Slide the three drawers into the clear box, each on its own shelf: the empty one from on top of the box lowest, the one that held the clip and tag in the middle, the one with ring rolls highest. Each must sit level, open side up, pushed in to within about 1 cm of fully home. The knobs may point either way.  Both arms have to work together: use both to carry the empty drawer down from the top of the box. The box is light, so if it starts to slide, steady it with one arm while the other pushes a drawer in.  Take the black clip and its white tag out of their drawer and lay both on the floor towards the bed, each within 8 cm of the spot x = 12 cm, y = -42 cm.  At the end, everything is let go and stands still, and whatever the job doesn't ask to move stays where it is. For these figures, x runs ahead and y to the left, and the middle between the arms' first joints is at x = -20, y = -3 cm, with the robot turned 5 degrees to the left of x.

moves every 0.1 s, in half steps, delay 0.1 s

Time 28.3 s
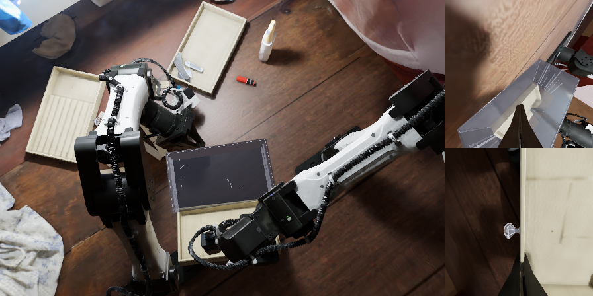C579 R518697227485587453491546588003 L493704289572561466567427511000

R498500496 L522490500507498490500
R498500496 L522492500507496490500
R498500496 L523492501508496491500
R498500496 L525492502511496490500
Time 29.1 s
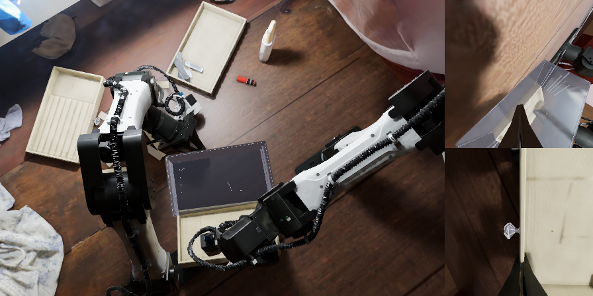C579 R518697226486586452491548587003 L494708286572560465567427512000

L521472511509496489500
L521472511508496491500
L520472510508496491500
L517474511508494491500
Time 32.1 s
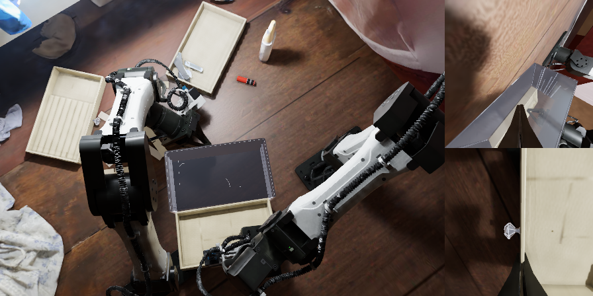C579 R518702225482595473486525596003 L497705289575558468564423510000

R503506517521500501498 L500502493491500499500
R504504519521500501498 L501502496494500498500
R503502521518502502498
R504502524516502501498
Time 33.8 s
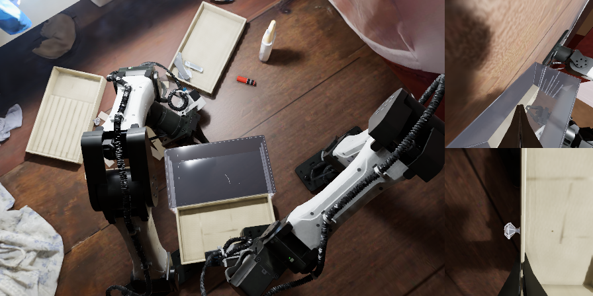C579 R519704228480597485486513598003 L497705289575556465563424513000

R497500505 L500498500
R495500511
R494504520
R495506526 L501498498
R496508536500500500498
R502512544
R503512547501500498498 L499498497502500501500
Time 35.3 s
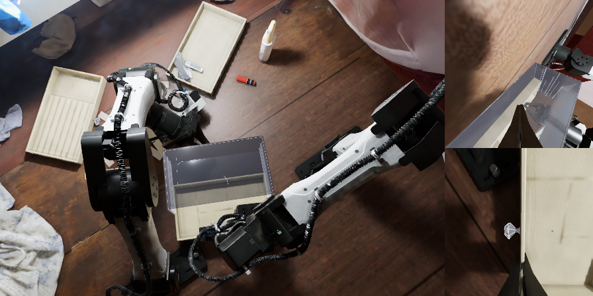C579 R516706240481597488488510599003 L497705288576555465563423514000

R507514512 L498496499508500503500
R506518509508498503498 L498496499509500504500
R506524509512500503498 L498496499508500503500
R505524510512500503498 L500500500506500502500
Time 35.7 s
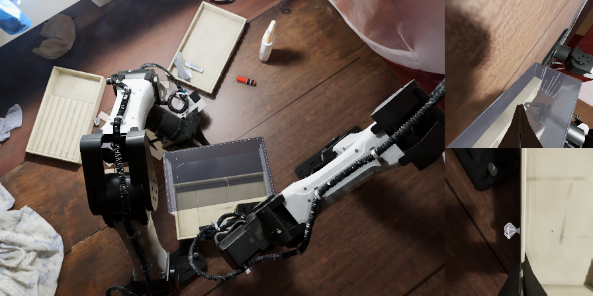C579 R516706240481597488487509599003 L497704287576556466563423512000

R505530510513500502498 L499502502505500503500
R502532511513502502498 L498504503508500503500
R500530512512504503498 L498502503508500503500
R498526511509504504498 L498502503505500503500
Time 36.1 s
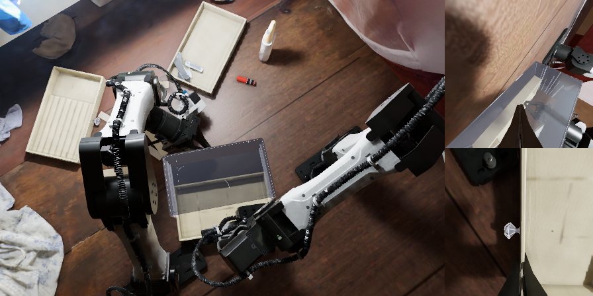C579 R517708240481598493485504599003 L498704287575557467563423511000

R498520511507504504498 L498502503
R499518509505504503498 L498502503
R499518509505504503498 L498502503
R499518509505502503498 L498504503
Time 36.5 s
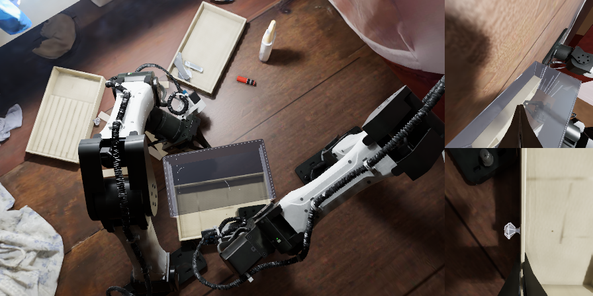C579 R516709240481598495486502599003 L498704287575557468563423510000

R501516510 L498504503
R502516508 L499504502
R502514508
R501510506
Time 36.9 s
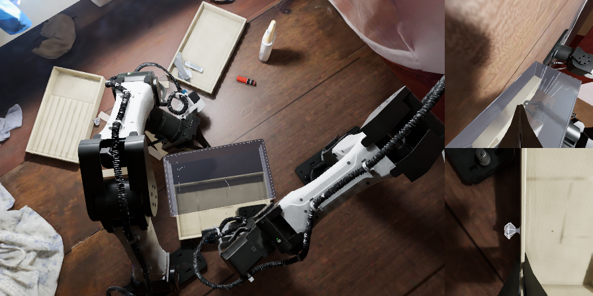C579 R516710241480598496486501599003 L497705287575558468564424510000

R499506504
R501504503
R502502504
hold
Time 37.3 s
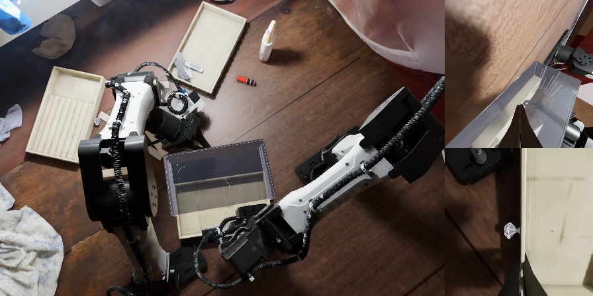C579 R516711241479598497486500599003 L497705287575559469564424509000

hold
hold
R503500502499500497514
R502500501499500497514
R506500499499500497511
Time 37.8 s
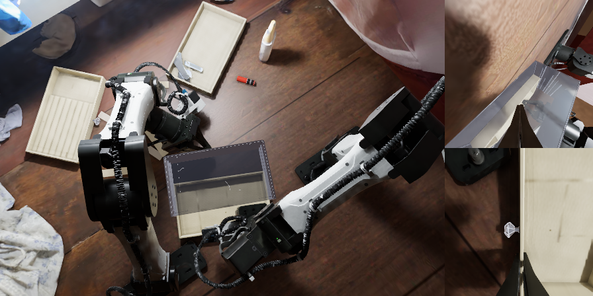C579 R516711242477597498487498599010 L497705287575559469564424509000

R510502492494498494500
R509502489494498494500
R508502491494500494500
R508498491509496494500 L506498506
R505496492523494494500 L512496510
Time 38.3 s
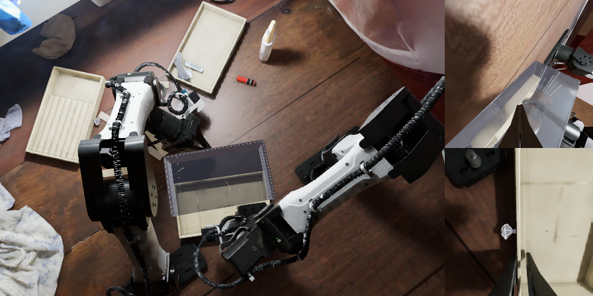C579 R515711242477597500487497599015 L497705287575559469564424509000

R502492497537496495500 L526496515500498500500
R497488508544500498500 L541496517
R495488530550504500500 L549494520502496497500
R494488542555506500500 L551494524505494496500
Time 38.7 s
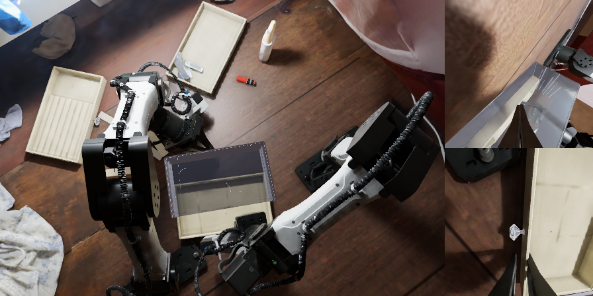C579 R515711240479597512484485597015 L500705287573559467565425511000

R495488552557506501500 L537492520506492494500
R496486557558504502500 L526492515506492494500
R496484562558504502500 L517496511507494493500
R495482563555504503500 L516498508507496493500
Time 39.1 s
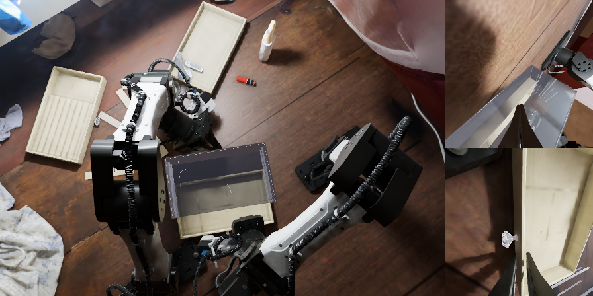C579 R514711243480593531485466593015 L504704287573560467566426512000

R497482553544504502500 L514498507506496494500
R497480548539502502500 L513498509504496493500
R497480546536502500500 L513498509504498493500
R498482544536502500500 L513498509504498493500
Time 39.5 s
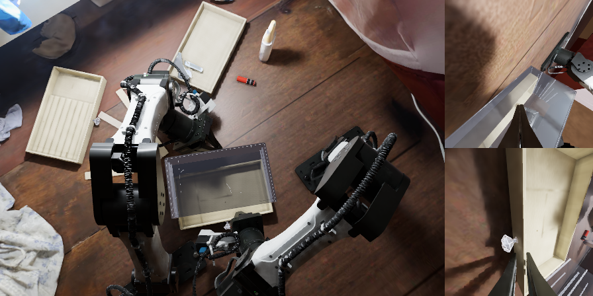C579 R513710249481585548488449585015 L504704287574560469566426512000

R499484538531500501500 L513498509504498493500
R499484538529500500500 L512500508504498493500
R498484537530502498500 L509500508
R498486537528502497500 L505500508
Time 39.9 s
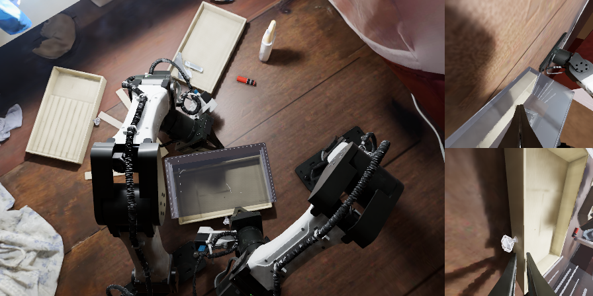C579 R513710251481582555488443581015 L505704287575559470565425512000

R498486532524502496500 L501500506
R498484532521500497500 L499502504
R499484528518500498500
R500486526518500498500
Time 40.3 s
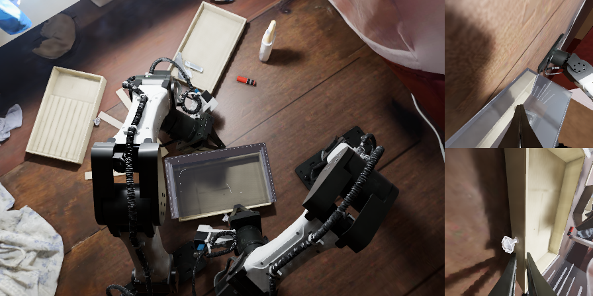C579 R512710253482579559489439578015 L506704288576558471563423512000

R499486523516500498500
R500486522516500498500
R500486522516500498500
R500488519514500497500
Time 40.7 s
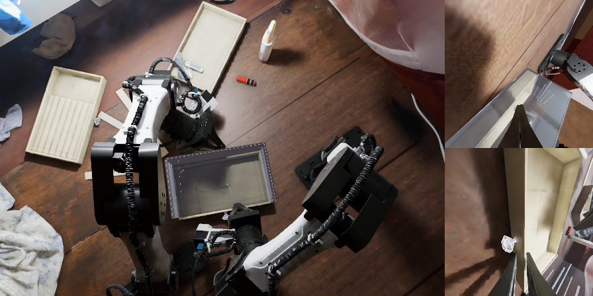C579 R512710254482577561489437577015 L506704288576558471563423512000

R502492516511500498500
R502494511506500499500
R505496508
R504498505
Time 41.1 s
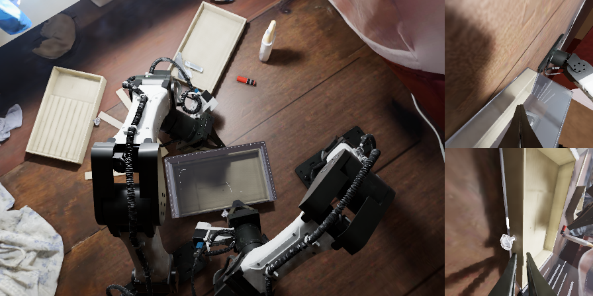C579 R512709256482575564488434574015 L506704288576558471563423512000

R503498502
R503500502
R503500502
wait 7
R507482486496498502500 L485490516503496502500
R510464471492494505500 L469480530507494504500
R512448460486494510500 L445474526512490508500
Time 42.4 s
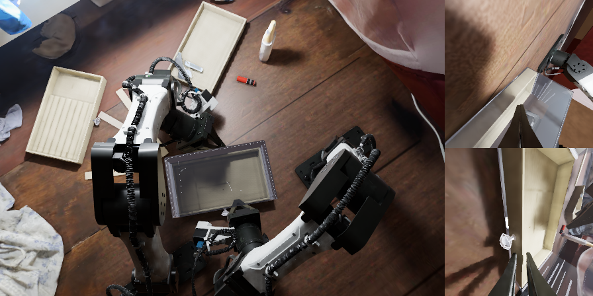C579 R512708256482574565488433573015 L505704289576559472563423511000

R508436451479494515500 L420474512512488510500
R502438446472496517500 L419478492510490511500
R498438451466498519500 L417474481512492510500
R501440455462498521500 L418474472512494510500
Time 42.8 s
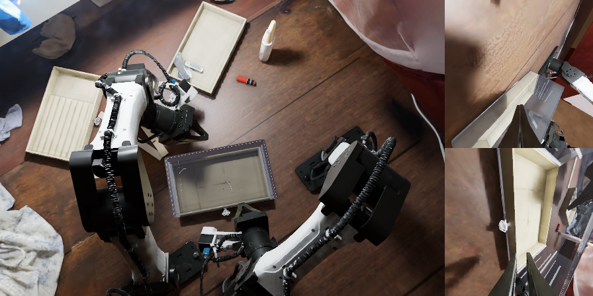C579 R514700253477575562488435575015 L494701295577562484564424511000

R503438454460498521500 L416478467511494509500
R506436454455498521500 L412480466511494509500
R508440458456498519500 L413482465511494509500
R507444459457498518500 L418480465510496511500
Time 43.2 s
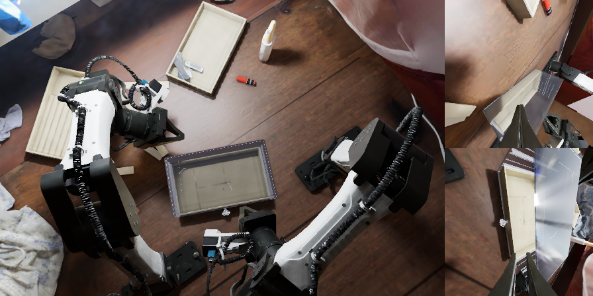C579 R515690251468580551494444583015 L480698294575565495566425510000

R506450468459502516500 L419480464510496511500
R504456479460504514500 L420478465511496512500
R502460487460506514500 L418476468512496510500
R494472513462516511500 L445480474509500508500
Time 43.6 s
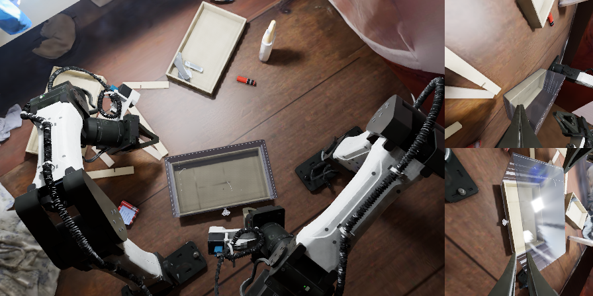C579 R515683250463583542498454589015 L467696292573568503567427510000

R483480537464526508500 L474484481505504508500
R481490533468526505500 L494486487503508507500
R476492532468524505506 L502484489501508506500
R475494534467522507506 L504484491501506506500
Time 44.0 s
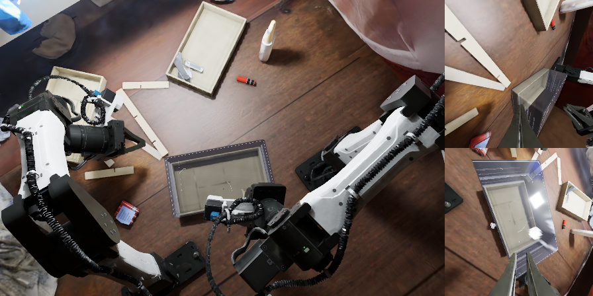C579 R515679261466586539514464592017 L459695290572569508568428510000

R475492531467520507500 L503484492501506506500
R468490534466520511500 L503486492502504504500
R462488533465518513500 L502492494
R460492529468516513500 L501498496
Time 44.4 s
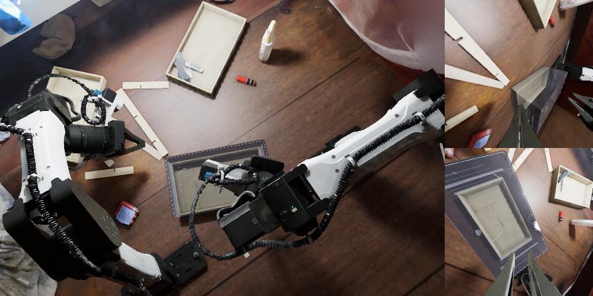C579 R514678273475589538530469590021 L460693289571570507570429508000

R453488532467516514506
R448488533467516517506
R444484530468514520500
R436482532469514525500
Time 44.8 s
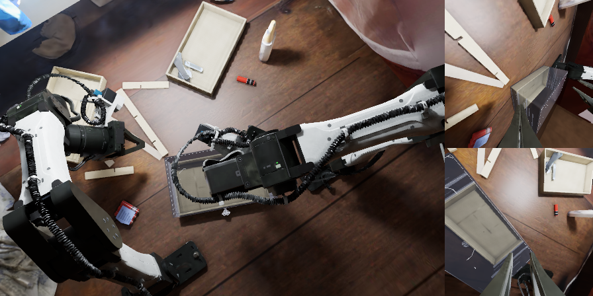C579 R514679286485592536545475586026 L460693289571571507570429508000

R428480534470514528500
R420476534471514529500
R410478539474512529500
R403486542476510525500
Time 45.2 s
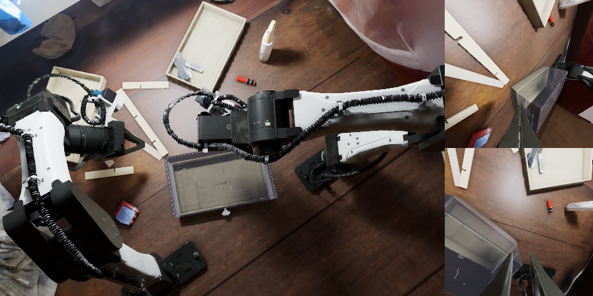C579 R513679296490595530559481579026 L460693289571571507570429508000

R401492545479510525500
R396494549481508526500
R391496553484508528500
R388498558485508526500
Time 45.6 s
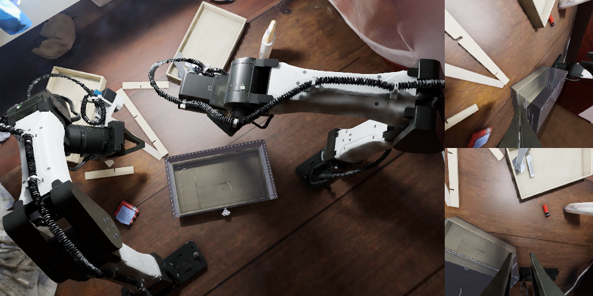C579 R508681307496597524568485571026 L460693289571571507570429508000

R399494537490502527500
R400496540490502527500
R397496548491504528500
R390502562488508526500
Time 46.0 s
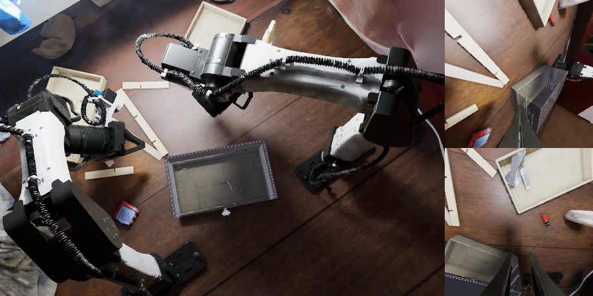C579 R503683314498598521574487566026 L460693289571570506570429508000

R405500550491504525500
R409502548492504523500
R407500551492506523500
R397504566490510522500
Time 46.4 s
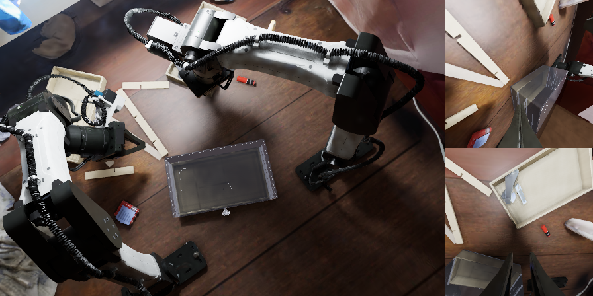C579 R495685324500599517580490560026 L460693289571570506570429508000

R417506551491506521500
R428514541491504518500
R430516531492502516500
R422518535494502520500
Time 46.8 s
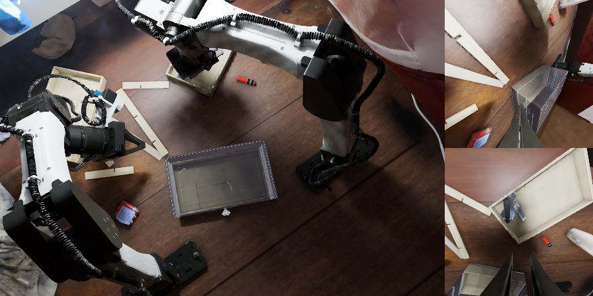C579 R489688334501599515584491554026 L460693289571570506570429508000

R428516530494502520500
R439516524496500521500
R436512521497498522500
R437514516497496522500
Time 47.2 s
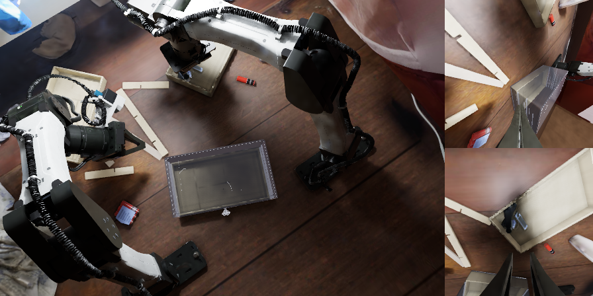C579 R486691338502599513585491552026 L460693289571570506570429508000

R434514517499496523500
R433512518501494524500
R430510519501494524500
R428510522501494527500
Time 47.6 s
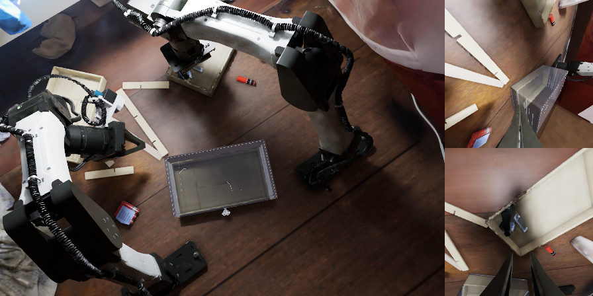C579 R486694338504599511585490552026 L460693289571570506570429508000

R428510522501494527500
R430506519501494527500
R432502516501494527500
R432498513501494527500
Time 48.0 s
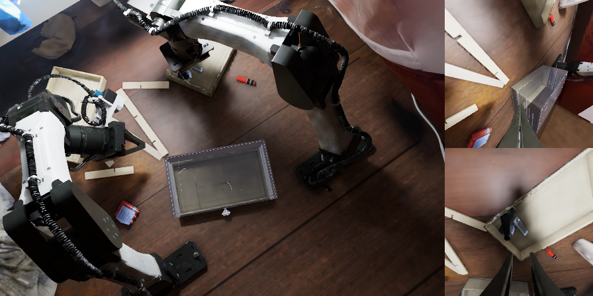C579 R485696340505599511585490551026 L460693289571570506570429508000

R432496513501494527500
R432496513501494527500
R435498512502494525500
R443498511504494524500
R456498509502494518500
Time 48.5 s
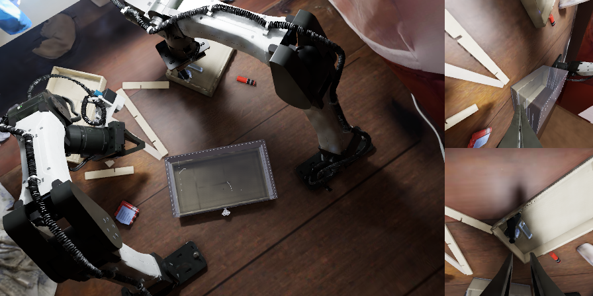C579 R482696340500599510585495552026 L460693289571570507570429508000

R467498507503496514500
R478498507503498509500
R488500504
R496500502
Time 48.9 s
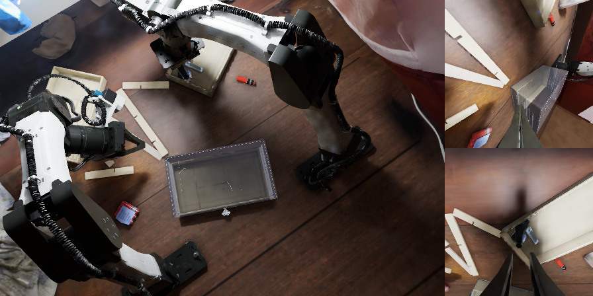C579 R477696341493599511585500553026 L460693289571570507570429508000

hold
R506502499
R506500499
R506502499
R506502499
R506500499
R506500499
R506502499
R506502499
R506518499
R504534501
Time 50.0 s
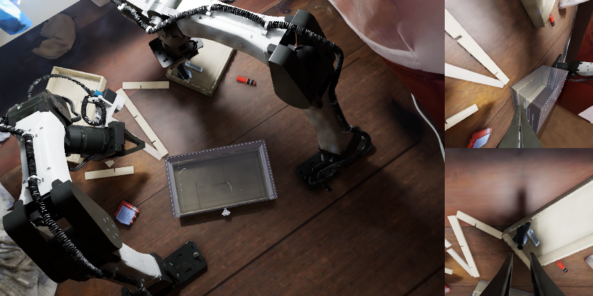C579 R477696342492599511585500553026 L460693289571570507570429508000

R502546501501502498500
R495544504
R491540506
R493538507503504502500
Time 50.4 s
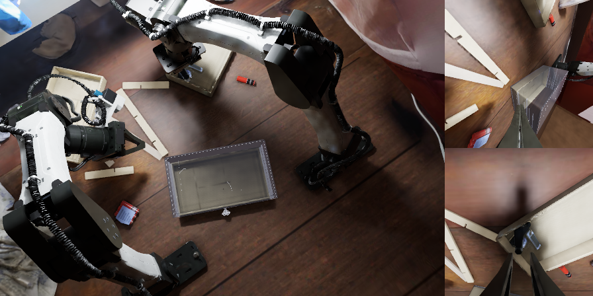C579 R478702341494599510585499553026 L460693289571570507570429508000

R493536507
R494534506
R494530506
R497528505
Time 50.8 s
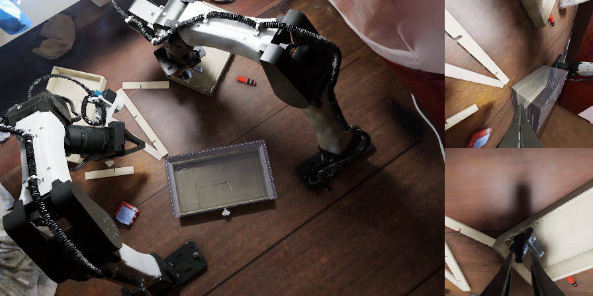C579 R478706341493599511585500553026 L460693289571570507570429508000

R498528503
R498528503501506498500
R498526503
R498520503
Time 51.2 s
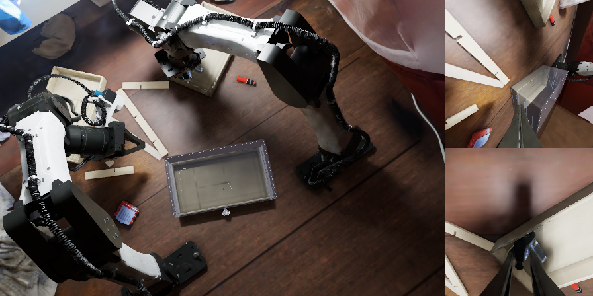C579 R477709341493599511585500553026 L460693289571570507570429508000

R501514503
R501512503
R502512501
R501510503501504498495
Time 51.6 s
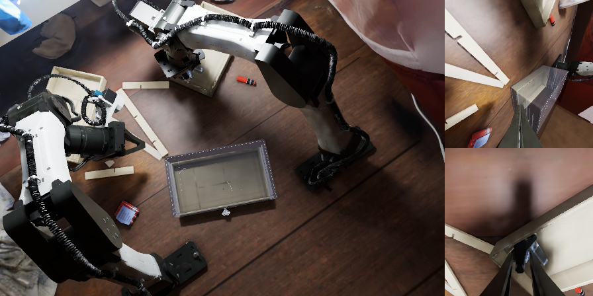C579 R477709341493599511585500552026 L460693289571570507570429508000

R502510501501502498495
R502508501501502498492
R500506500501500498492
R500506500501500498492
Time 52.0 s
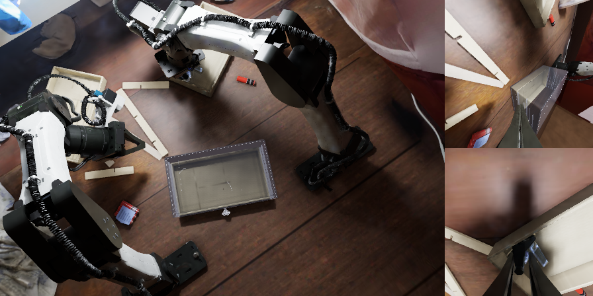C579 R477710341493599511586500551022 L460693289571570507570429508000

R502506501501500498495
R502506501501500498506
R500506500
R502506501
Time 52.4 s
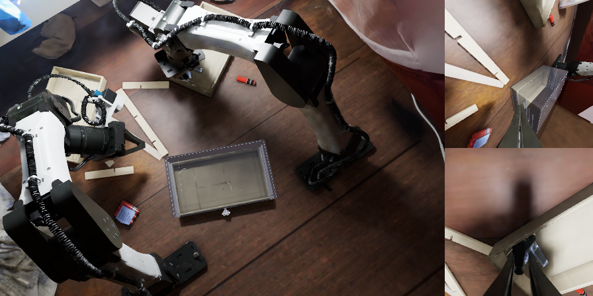C579 R477710341493599511586500551022 L460693289571570507570429508000

R502506501
R502506501
R502504501
R502504501
R500504500
R500504500
R500504500
R502504501
R500504500
R500504500
R500504500
R500480500
R500454500
R500430500
R499406502
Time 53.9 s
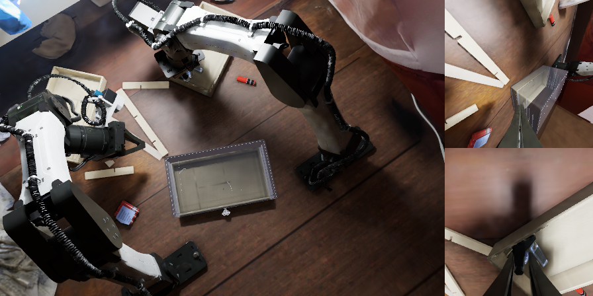C579 R477710342494599512586499551022 L460693289571570507570429508000

R498410499
R501426496
R508444491
R508448491
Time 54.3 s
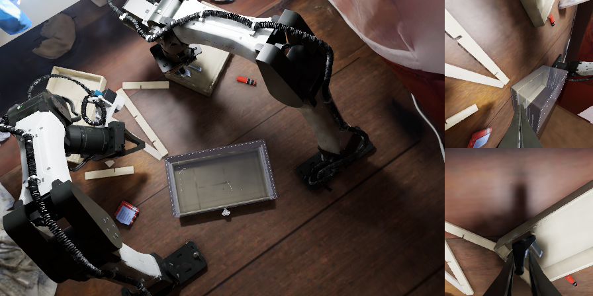C579 R476705343494599513586498551022 L460693289571570507570429508000

R503448492
R501450496498500506500
R498456496500500507500
R499464494500500507500
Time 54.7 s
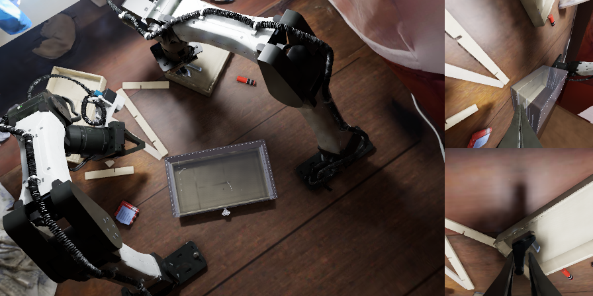C579 R477703342496599512586497551022 L460693289571570507570429508000

R498472496500500507500
R496480499500500507500
R494492498
R497502498
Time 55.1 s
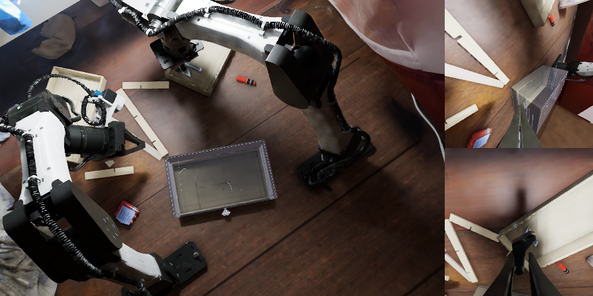C579 R477698342494599513586498551022 L460693289571570507570429508000

R496504499
R497504501
R497504501
R499504502
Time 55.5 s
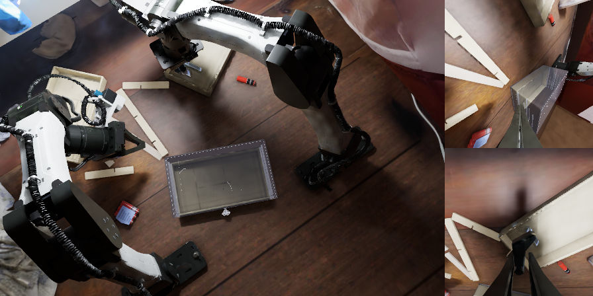C579 R477698342493599512586500551022 L460693289571570507570429508000

R499504502
R499504502
R497504501
R499504502
R502504501
R524492518503500502500
R544482536509502504500
R559472548513502506500
R564462563518502509500
